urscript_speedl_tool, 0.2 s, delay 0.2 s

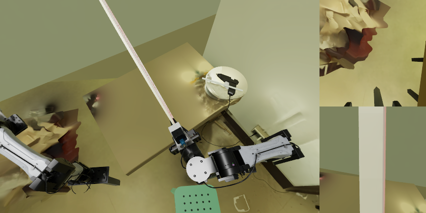R 43 532 212, -43 6 90, 86 -27 43, 6. L -602 681 248, -33 88 35, 72 0 69, 40. Camera 1245, 0 89 46, 100 1 0

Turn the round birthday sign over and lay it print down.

speedl(in_tool([-0.034, 0.025, 0.000, -0.03, 0.03, 1.08]), a=5) # right
rq_move(255) # right
speedl(in_tool([0.000, 0.000, 0.000, 0.00, 0.00, 0.00]), a=5) # left
rq_move(146) # left
